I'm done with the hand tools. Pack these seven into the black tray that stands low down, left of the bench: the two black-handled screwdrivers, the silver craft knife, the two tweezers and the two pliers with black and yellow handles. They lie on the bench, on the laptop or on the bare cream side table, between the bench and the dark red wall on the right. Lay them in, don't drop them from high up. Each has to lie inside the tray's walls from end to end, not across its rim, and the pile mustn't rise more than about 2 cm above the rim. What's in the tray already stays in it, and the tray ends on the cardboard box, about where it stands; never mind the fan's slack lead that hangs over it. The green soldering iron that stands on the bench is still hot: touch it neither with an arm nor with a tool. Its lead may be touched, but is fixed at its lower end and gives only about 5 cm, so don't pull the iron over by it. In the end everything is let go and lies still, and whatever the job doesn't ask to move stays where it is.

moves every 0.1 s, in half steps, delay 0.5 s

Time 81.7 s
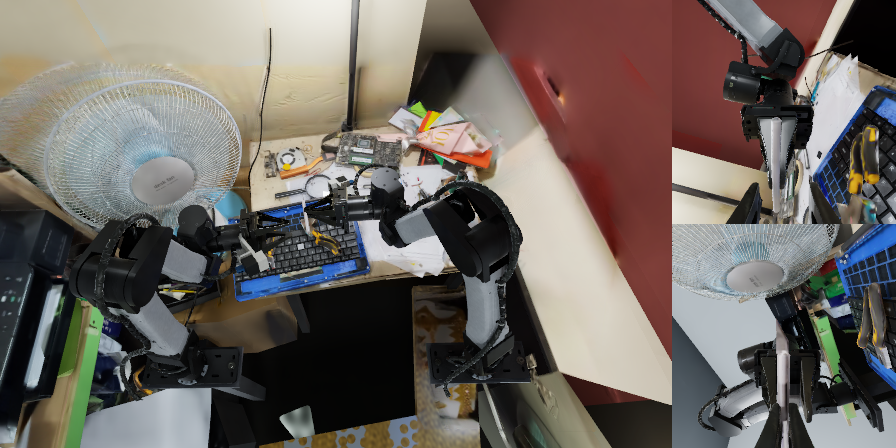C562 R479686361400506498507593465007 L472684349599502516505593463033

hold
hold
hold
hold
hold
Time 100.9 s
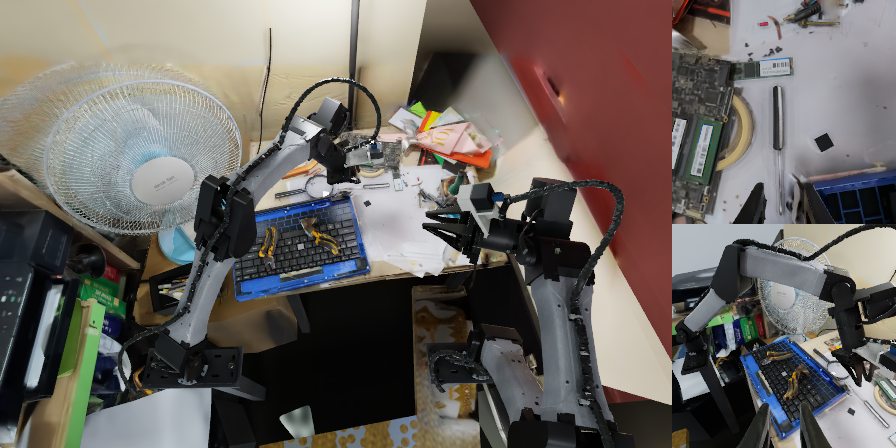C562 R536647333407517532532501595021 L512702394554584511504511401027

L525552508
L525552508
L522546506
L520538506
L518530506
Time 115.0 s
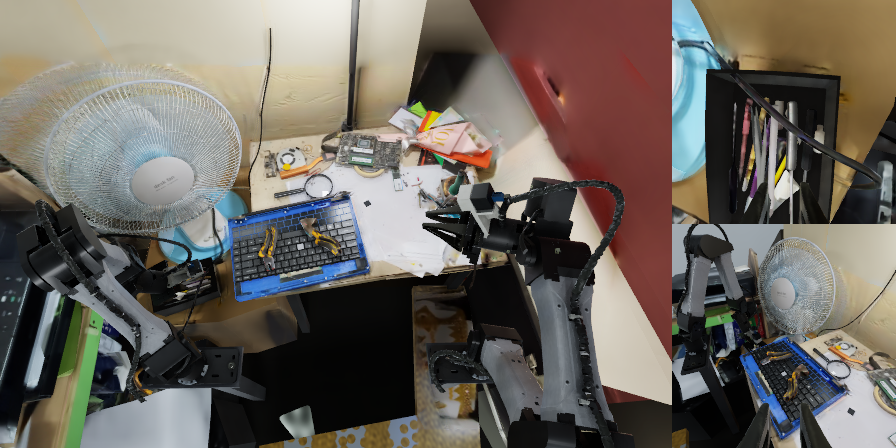C562 R536647333407517532532501595021 L391749340526593525538514409022

L510492483494502499500
L505494486
L501494490
L501494490
L499494492
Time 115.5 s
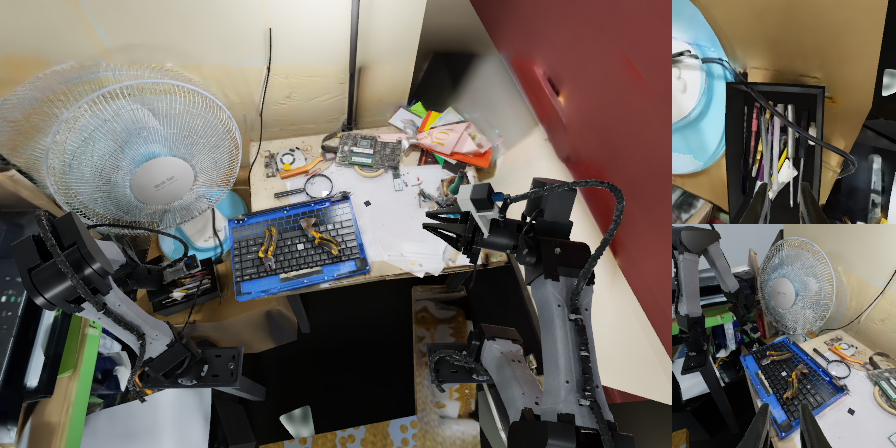C562 R536647333407517532532501595021 L393740339527593524536514408022

L499496494
L496498496
L496500498
hold
hold
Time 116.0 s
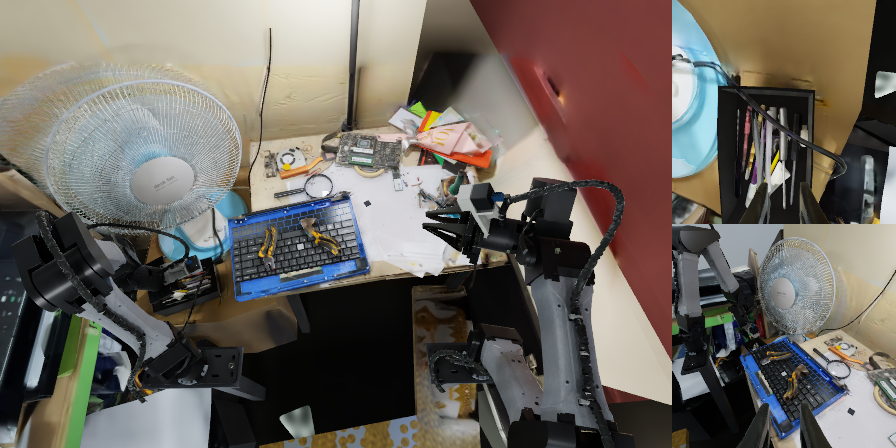C562 R536647333407517532532501595021 L394740338528593523536512408022

hold
hold
L504486502
L510474501498500502500
L522454502498502502500
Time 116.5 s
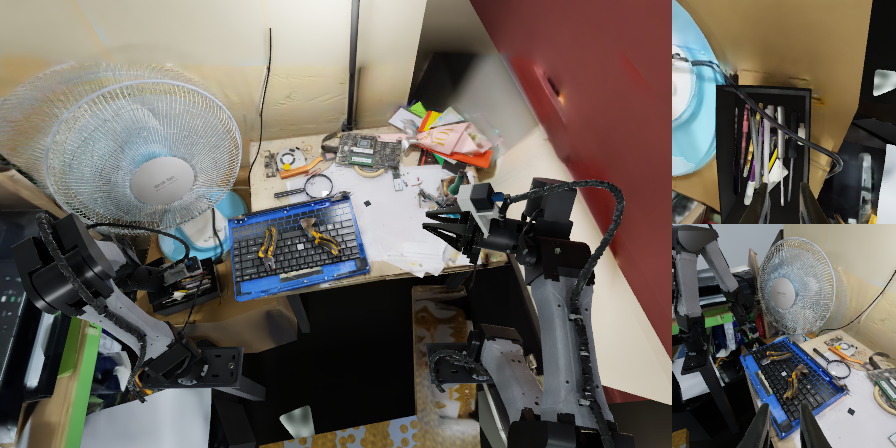C562 R536647333407517532532501595021 L394740337527594522536512407022

L534444501494504501500
L546438502492506499500
L552438503488504499500
L554440507488504501505
L554444507486502501505
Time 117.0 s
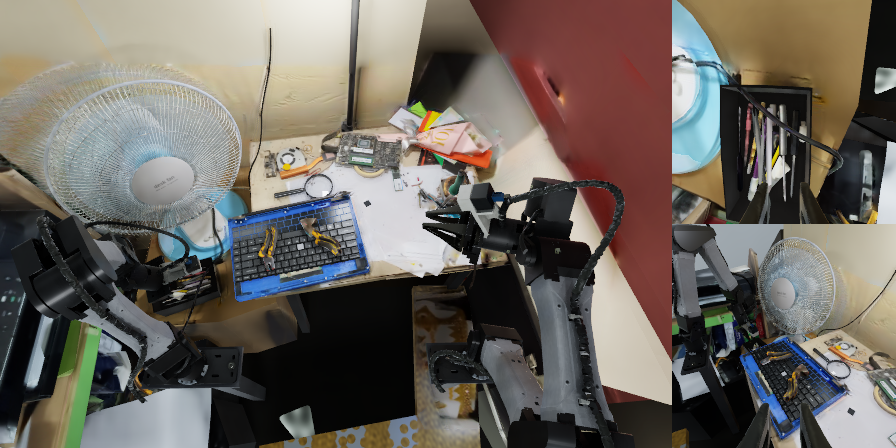C562 R536647333407517532532501595021 L395736338525594523534514407022

L551450509486502503507
L551454511486502503505
L551460515488502503507
L551460517488502503505
L550462519489502505506
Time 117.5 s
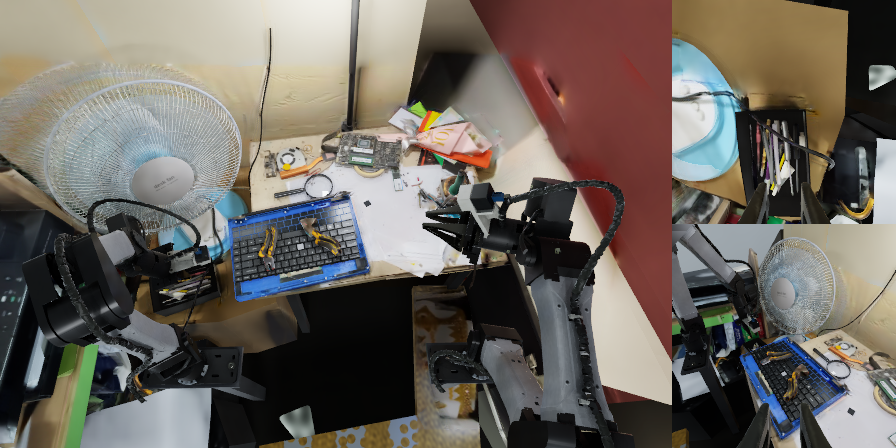C562 R536647333407517532532501595021 L405723340525595518525512404026

L550464523489502505500
L554466525489502507507
L556468525489502507505
L560474528487504507507
L562480526485504507500
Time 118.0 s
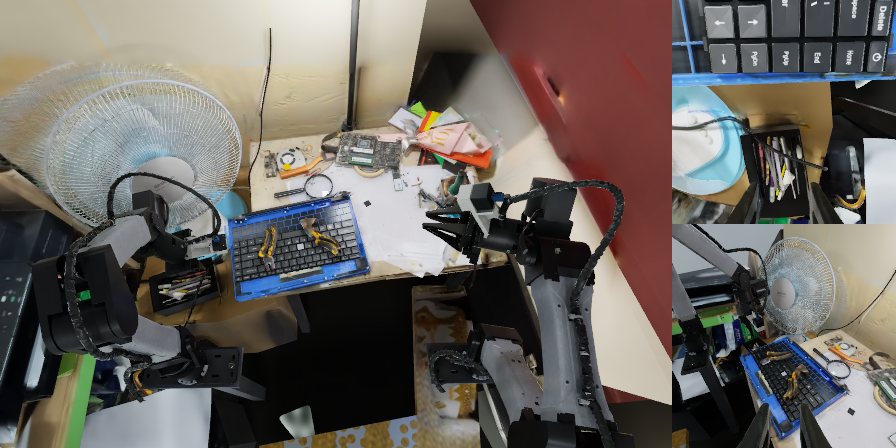C562 R536647333407517532532501595021 L416715343524597510516506402036

L565482530485506507506
L569482531487508509500
L546490523489502507500
L548492521489504507505
L554492523489506507505
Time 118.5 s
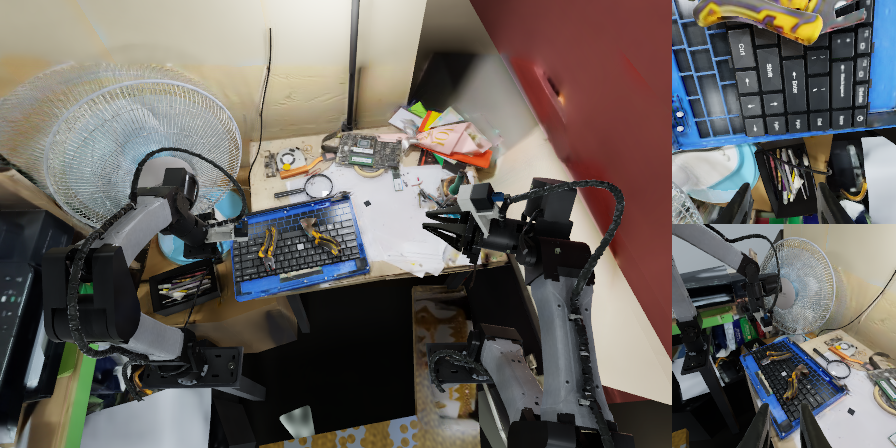C562 R536647333407517532532501595021 L429708349520598505507503400046

L552494527491506507500
L564494526493510505500
L566496522493510507500
L562498524493510507500
L569500519497512508508
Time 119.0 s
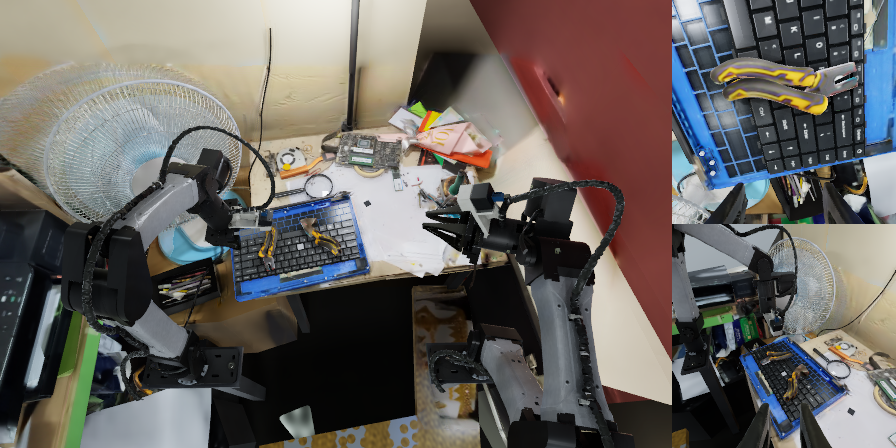C562 R536647333407517532532501595021 L441704354516599498499498400054

L571502513499514508508
L561502510499514508505
L568500505501516508500
L570498501503516508500
L558500500503512508500
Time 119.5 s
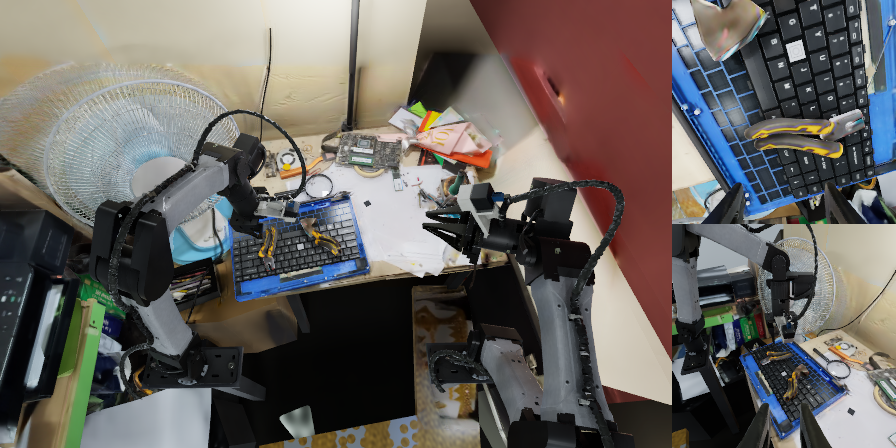C562 R536647333407517532532501595021 L455701359513599495488497401057

L565498496503514510500
L567498496503516512500
L560500500503514510500
L561510494501514510500
L553516493501512512500
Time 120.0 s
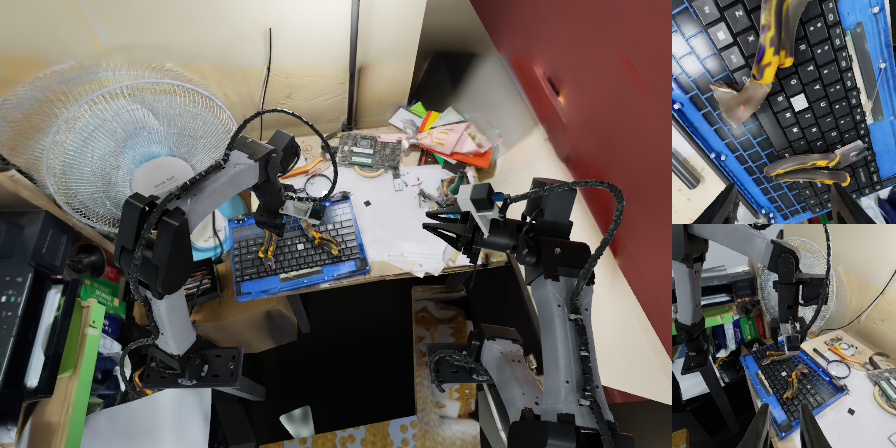C562 R536647333407517532532501595021 L469699359509599497473499404062

L551520497501510512500
L547520496501508510500
L528518499499504508500
L516524504
L510530505500498504500
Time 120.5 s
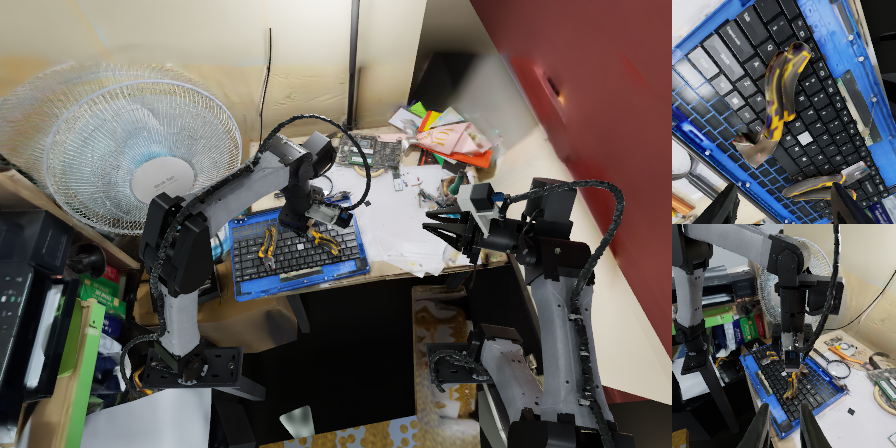C562 R536647333407517532532501595021 L481697357504600499461500408062

L512534505502498504500
L516538506
L516544504500500504500
L516546504
L514546503
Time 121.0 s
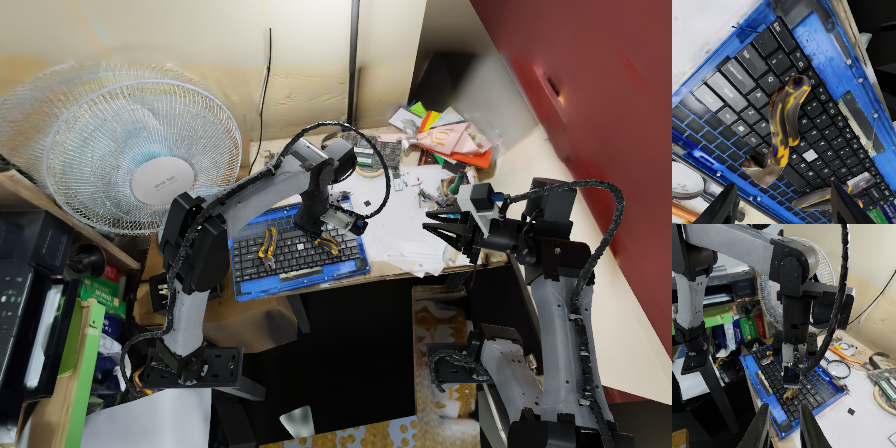C562 R536647333407517532532501595021 L487698356501600499456499410062

L512540503
L512532505
L510528505
L508528505
L508528505
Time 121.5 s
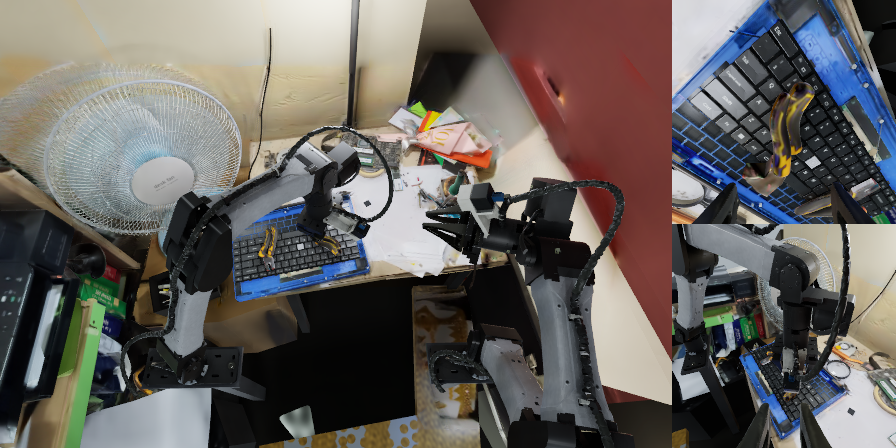C562 R536647333407517532532501595021 L488700356500600499455500411062

L508528505
L506524503
L504514502
L502504500
hold
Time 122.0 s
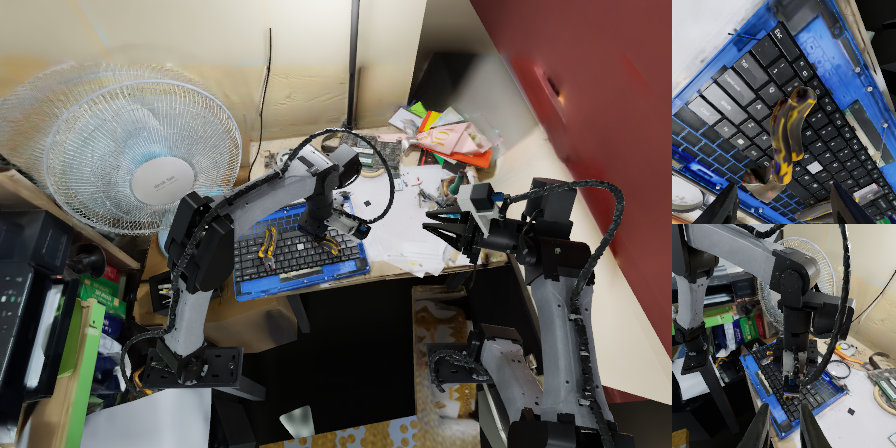C562 R536647333407517532532500595021 L489702356500600500455500411062

hold
hold
hold
L496518498
L494534495500498500500
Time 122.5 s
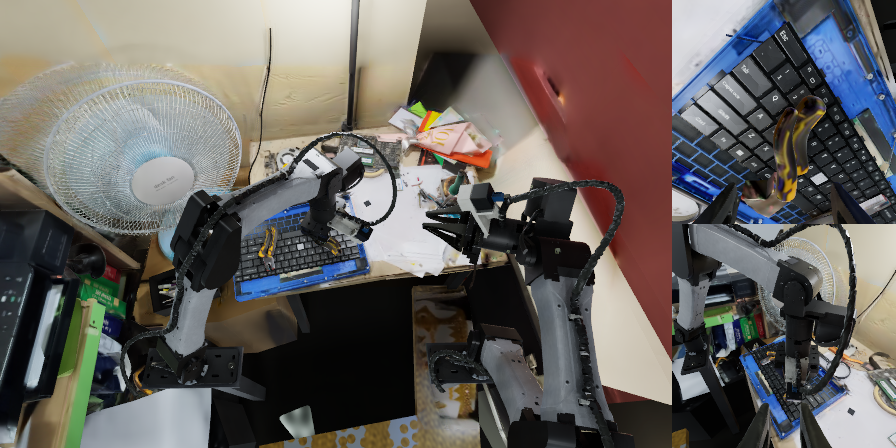C562 R536647333407517532532500595021 L490705356499600499456499410062

L496532498
L502526502
L505520507504496496500
L504524504
L504520504
L504518504
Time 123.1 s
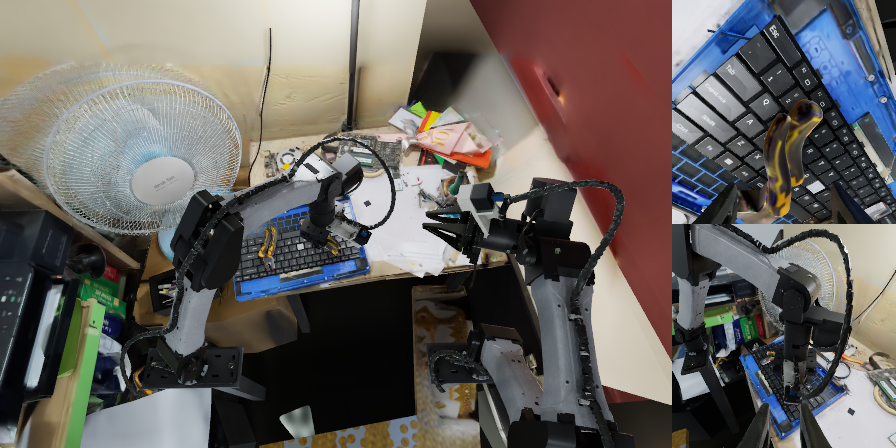C562 R536647333407517532532500595021 L488710354497600497457496410062

L504518504
L502520502
L502520502
L502518502
L502514502
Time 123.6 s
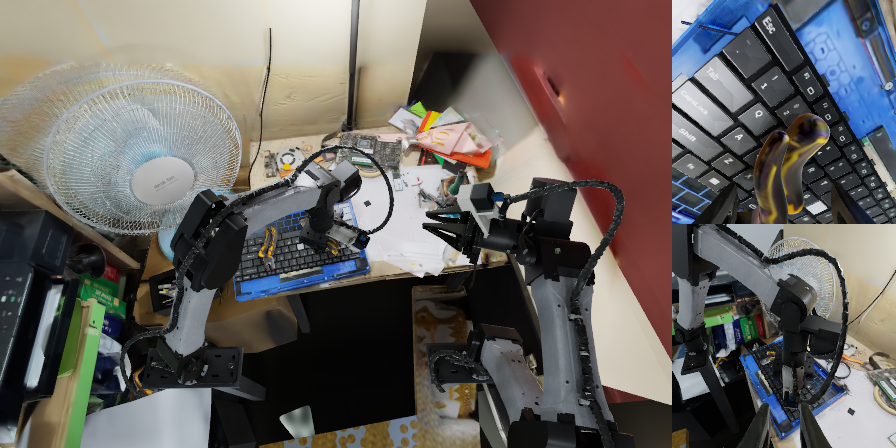C562 R536647333407517532532500595021 L488714355498600499458498409062

L502512502
L502512502500498500492
L502512502500498500492
L502512500500500500484
L498512498498500502484
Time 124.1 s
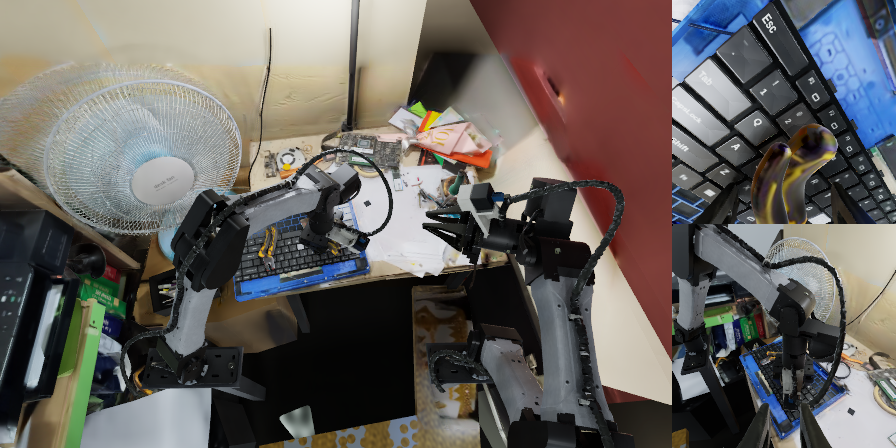C562 R536647333407517532532500595021 L488716355499600499458499409062

L497512494496500502484
L493510489496500504484
L493510489494500503484
L491510487494500503484
L491510487494500503492
L491510487494500503492
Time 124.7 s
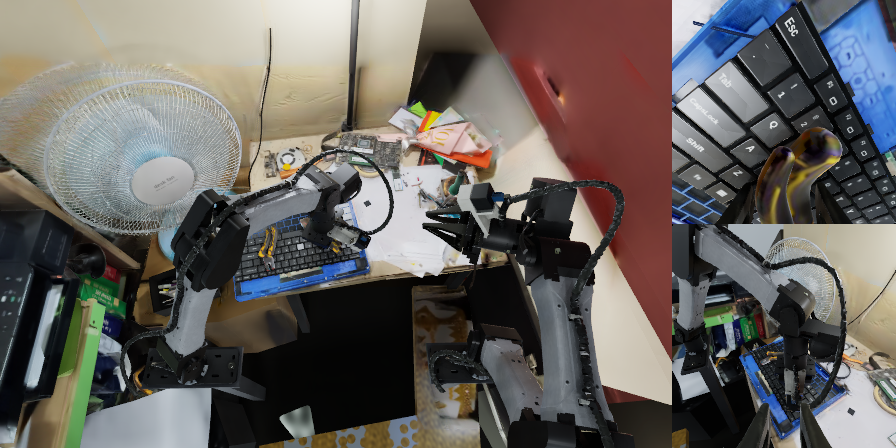C562 R536647333407517532532500595021 L489716357501600502459502409037

L491510487494500503492
L491510487494500503490
L491510487494500503490
L491510487494500503490
L491510487494500503490
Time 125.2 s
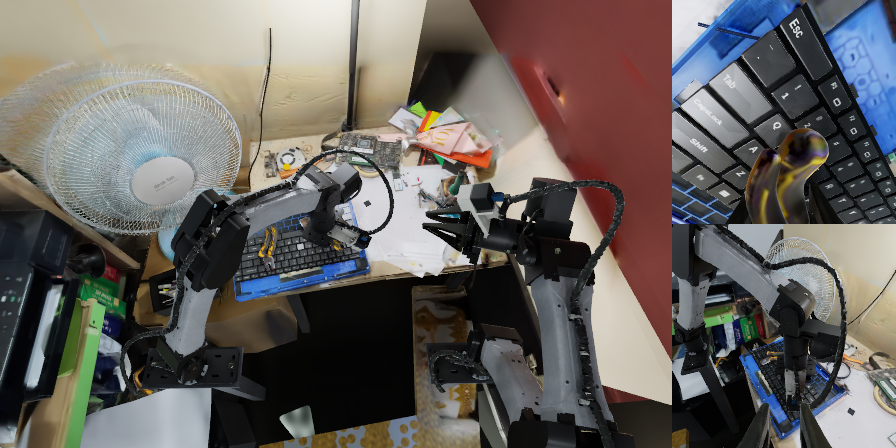C562 R536647333407517532532500595021 L489716357501600502459502409033

L491510487494500503490
L491510487494500503490
L491510487494500503490
L489486489494500503490
L485462489494498503490
L460428494492486499490
L439392504492474495490
L428384517497466488490
L421378531506460482490
L429390529510462481490
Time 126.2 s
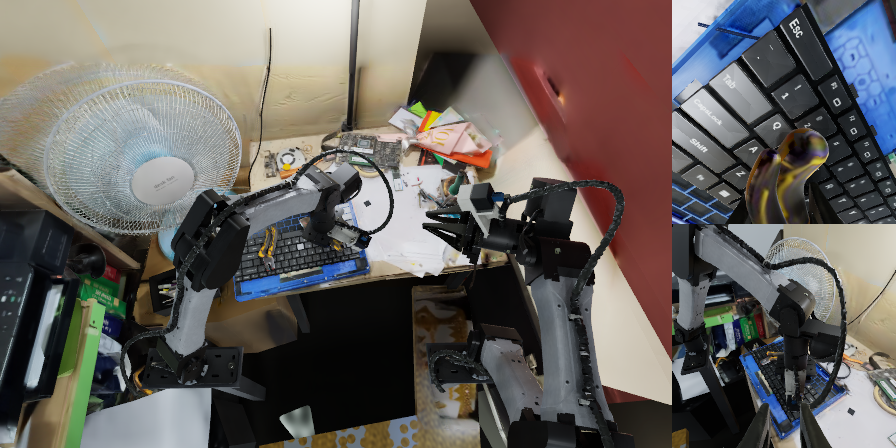C562 R536647333407517532532500595021 L489716356500600502459501409033

L426416519510464485490
L422438513509464487490
L426446513509466489490
L426448521517464490490
L429448527523464490490
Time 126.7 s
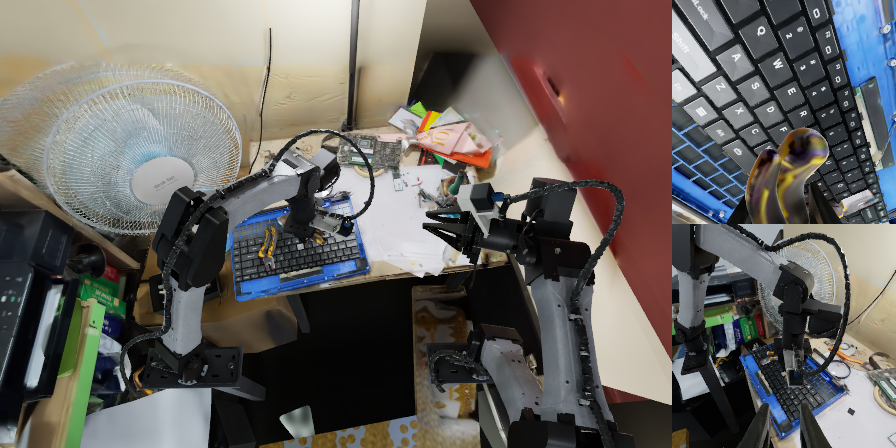C562 R536647333407517532532500595021 L475706358500600496477496403033

L429452527525466490490
L423456531529466495490
L418460534530466497490
L416464534532466501490
L414468534534468503490
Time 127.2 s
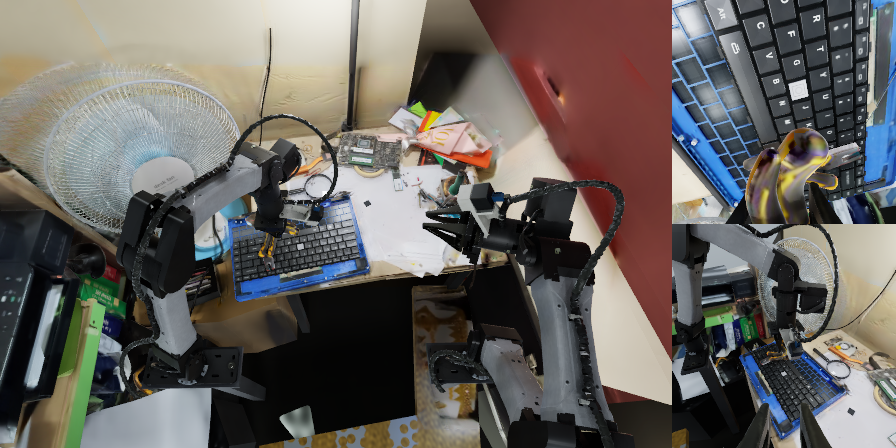C562 R536647333407517532532500595021 L460704358501600495497495400033

L413472532536468505490
L411474530538468506490
L409476527537470508490
L409478525539472510490
L409480523539472510490
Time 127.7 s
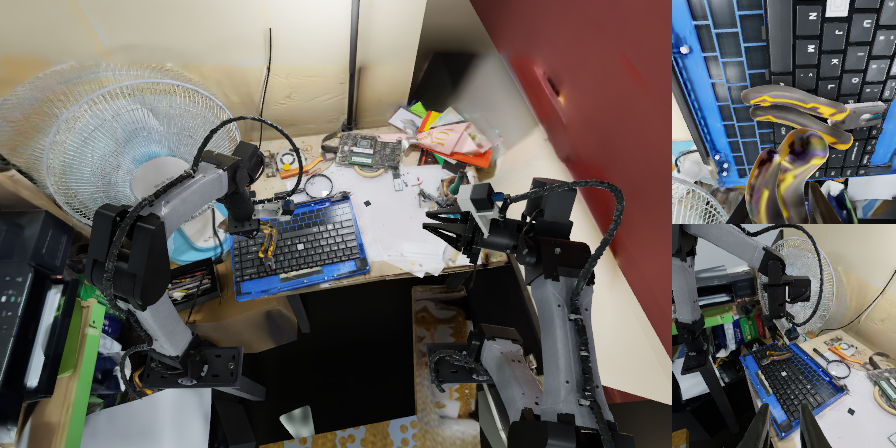C562 R536647333407517532532500595021 L444705358501600500518500402033

L412484518537474512490
L414484514537476512490
L418484514537480512490
L421488508535482511490
L423492505535486511490
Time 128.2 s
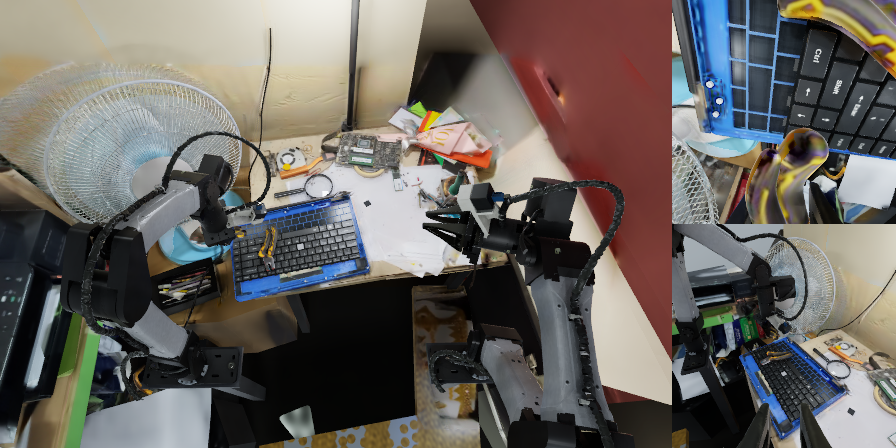C562 R536647333407517532532500595021 L425710354493599509538511408033

L431490507533488511490
L433498508531492511490
L435504512531494511490
L442500517531496511490
L446506523529496511490
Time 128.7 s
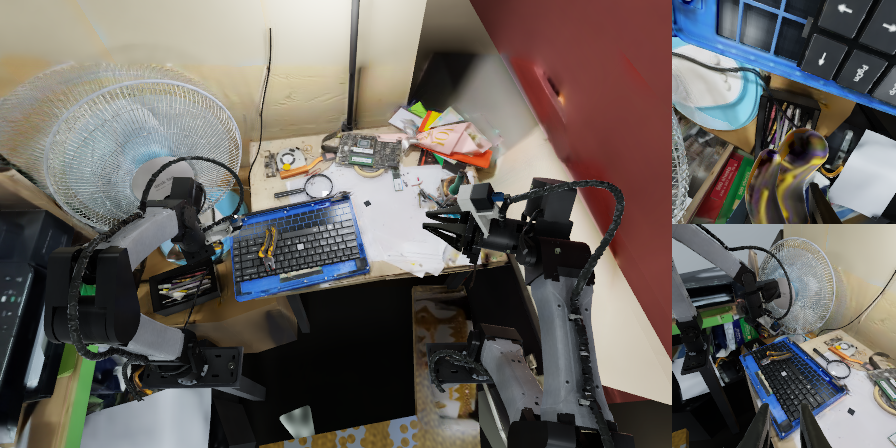C562 R536647333407517532532500595021 L411717347487598515550519416033

L445512529531498513490
L444522535529498511490
L448532535525500510490
L457530546525502510490
L460524556527502509490
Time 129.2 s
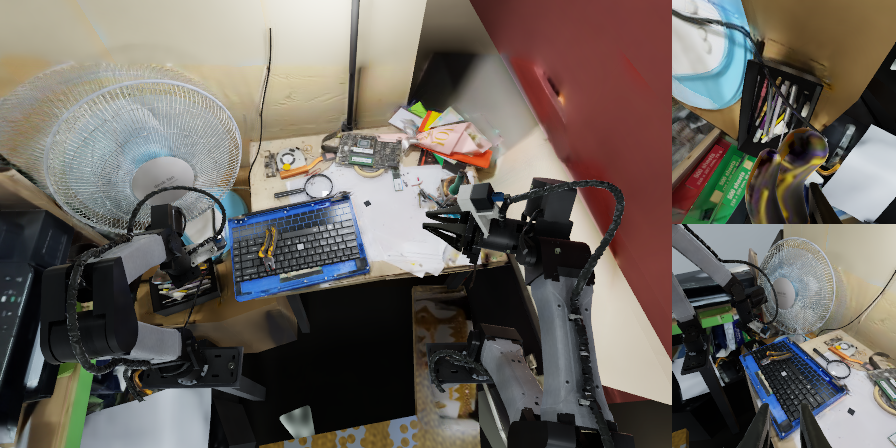C562 R536647333407517532532500595021 L402725339484597516555522420033

L464518563529502509490
L462516565529502509490
L466514563527502509490
L468514563525502508490
L468514563523500508490
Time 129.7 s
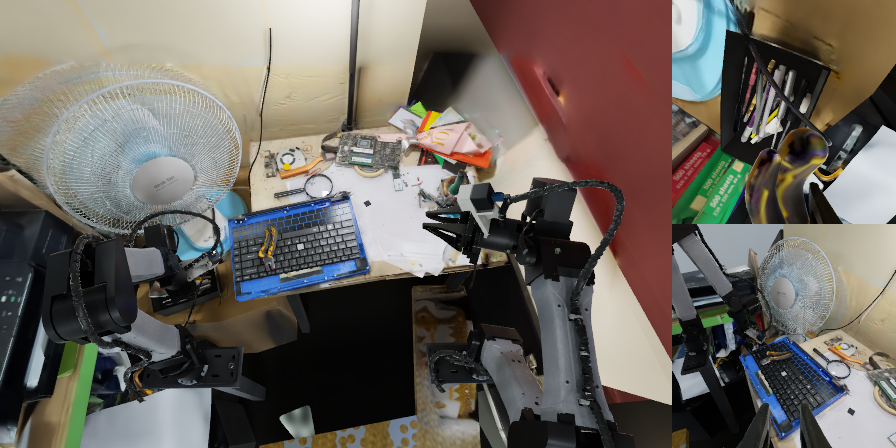C562 R536647333407517532532500595021 L396738335482597517557524421033

L468514563523500508490
L467512567523500508490
L465512573525500508490
L464512579525500508490
L464514577525500508490
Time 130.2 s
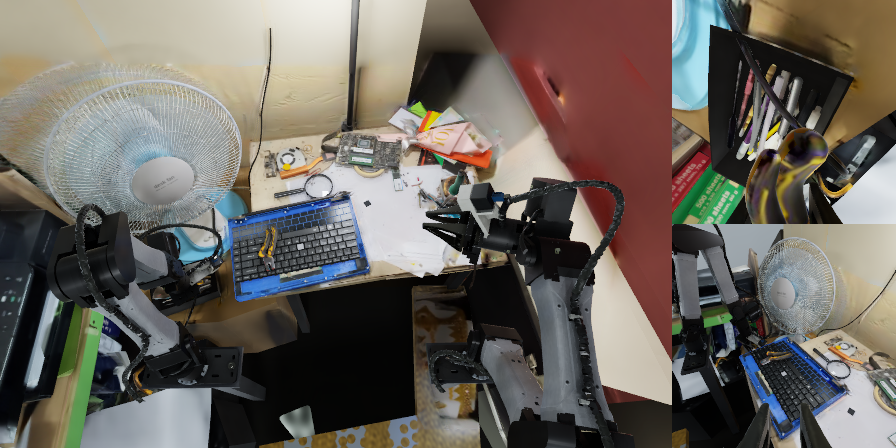C562 R536647333407517532532500595021 L394748337481596519556526422033

L467514575523500508490
L469512571523500508490
L469506569521500508490
L470502565521500508490
L472494562520500506490
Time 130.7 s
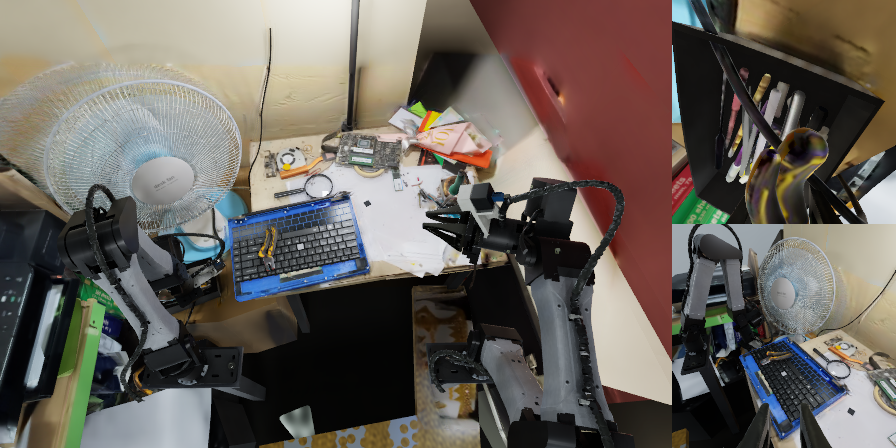C562 R536647333407517532532500595021 L393757339481596519556526422033

L475492556520500506490
L475486550518500506490
L477482546518500506490
L477478546518500506514
L478480544516500506511
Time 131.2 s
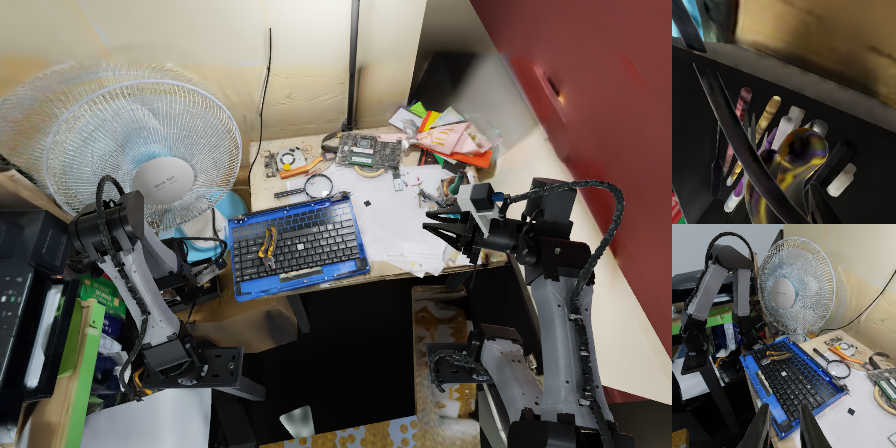C562 R536647333407517532532500595021 L391763343481596521556528422033

L478480544516500506507
L478480540514500505500
L481482534514500505500
L485484529512500503500
L490476525510500503500
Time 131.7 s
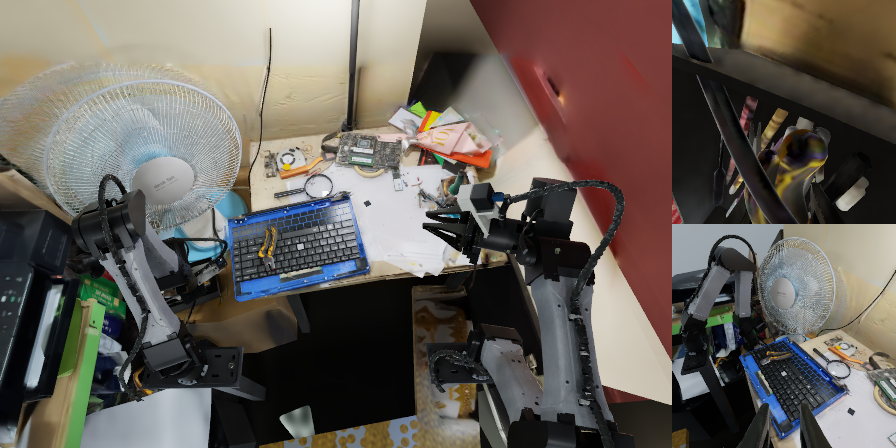C562 R536647333407517532532500595021 L391764344480595523556530423044

L492468519508500503500
L494454516
L499450506
L505450488
L511454471492498497500
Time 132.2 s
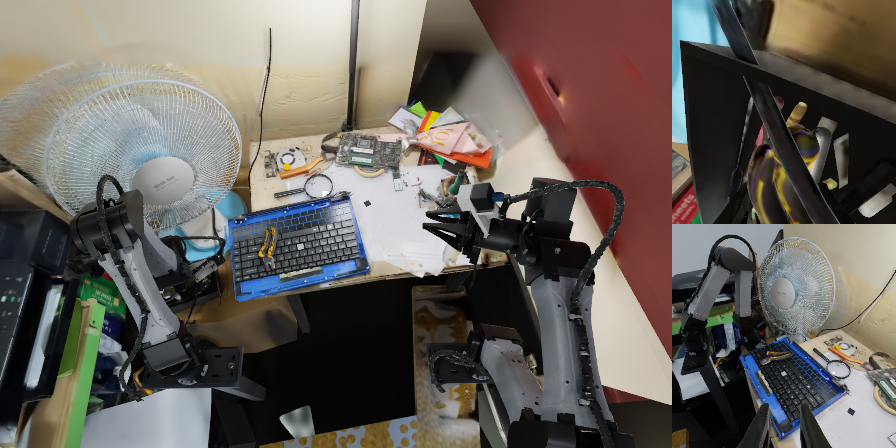C562 R536647333407517532532500595021 L389763347479594526555533424044

L518462458488498497500
L521464454486498495500
L520466456486496495500
L522464458488496497500
L522468460488496497500
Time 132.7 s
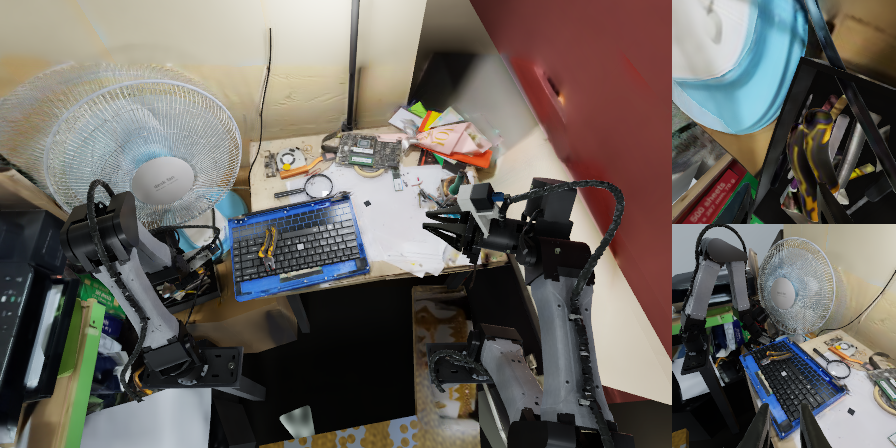C562 R536647333407517532532500595021 L387752353476591534554541427044

L522470458486494497500
L520486464486494497500
L515500465486496497500
L513512469486496497500
L511512473488496499500
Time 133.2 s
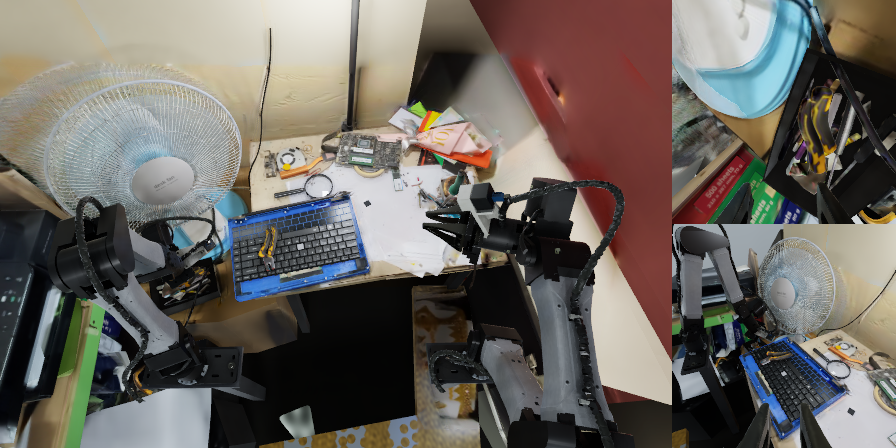C562 R536647333407517532532500595021 L388742350476591534555541427044

L508508479492496499500
L508508481492498499500
L506506482494498499500
L505504486
L503502492
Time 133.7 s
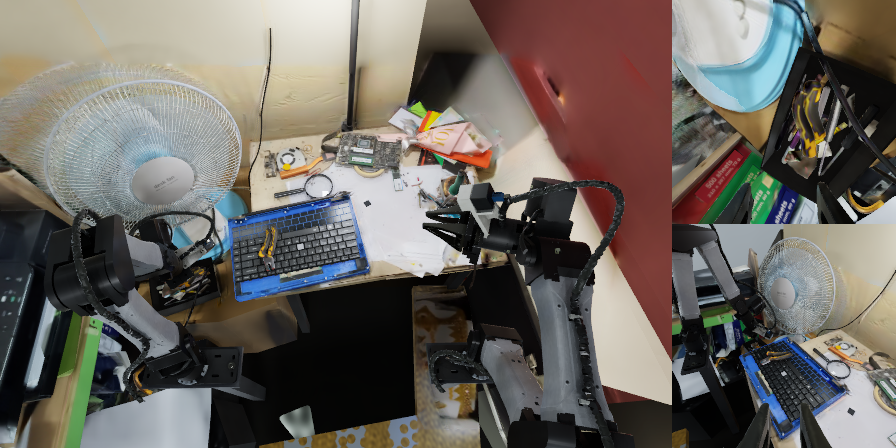C562 R536647333407517532532500595021 L389739348477592531556539427044

hold
hold
L500498504
L500498504
hold
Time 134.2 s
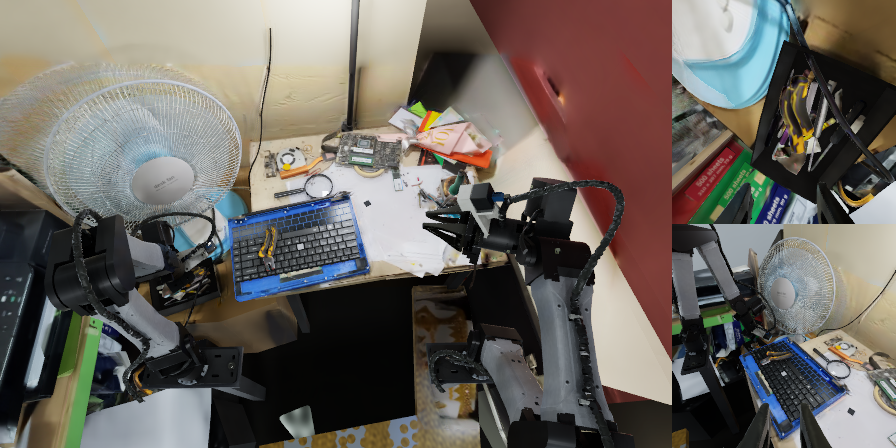C562 R536647333407517532532500595021 L391740345477593528557536426044

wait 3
L502486502
L506476501500498500500
L512458499500496500500
L517450496498492500500
L520442496496488500504
L522438500496484500500
L530436505494480499506
L533436507492474499500
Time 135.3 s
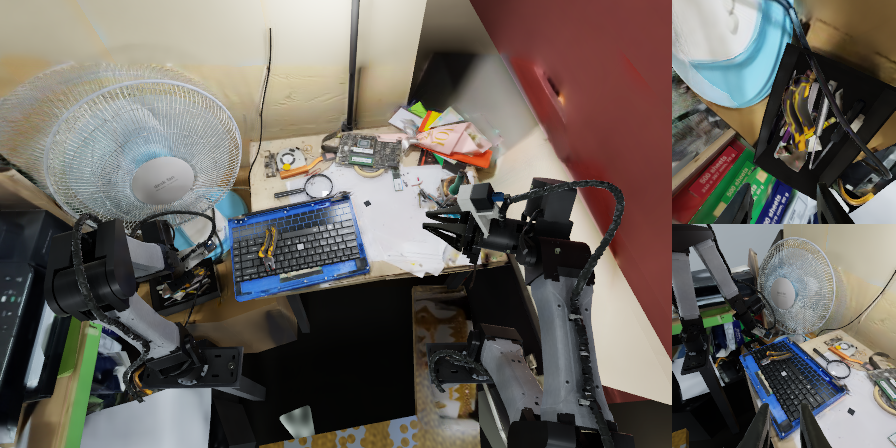C562 R536647333407517532532500595021 L391736346477593529557537427044

L541440516492468497505
L542442522492464497500
L546450525492460497505
L548458525490458495500
L537478514488462495500
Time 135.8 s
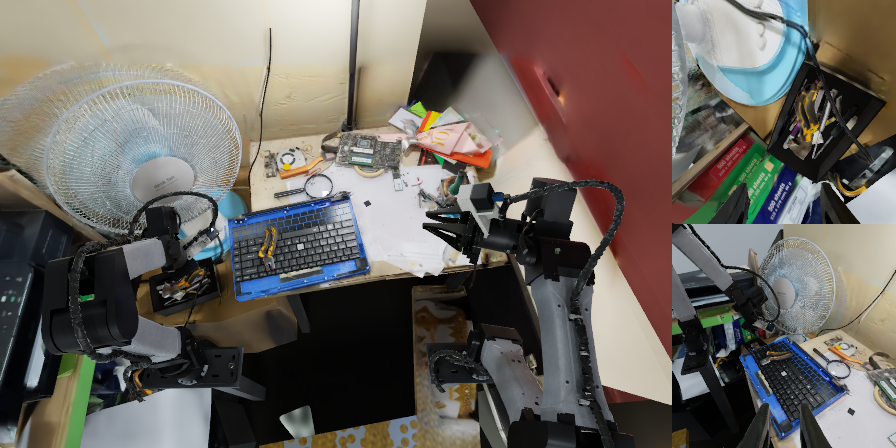C562 R536647333407517532532500595021 L398723350475592531561540431050

L542482498487464491500
L553480487489466487500
L565476488490470483500
L574476481488472479506
L575480473484474476506
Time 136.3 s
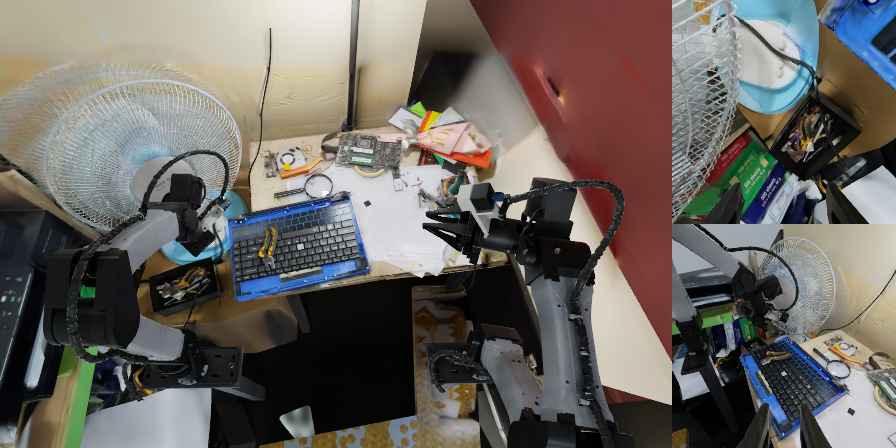C562 R536647333407517532532500595021 L408711359473592528572539442055

L580482464480476474500
L555492467482480480500
L557490471482480482500
L565488474479478484500
L581480476478478482500
